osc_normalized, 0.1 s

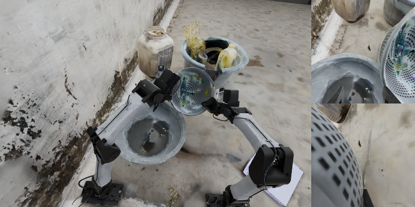R 455 -192 225, 66 46 -60, -7 -75 -66, 7. L 397 60 366, 78 -3 -63, 0 -100 4, 53. Camera -130 57 895, 64 3 -77, 9 -100 3

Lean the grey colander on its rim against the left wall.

[0.003, 0.018, 0.005, 0.001, -0.008, 0.007, 1.00, 0.007, -0.011, -0.001, 0.001, -0.005, 0.002, -0.10]
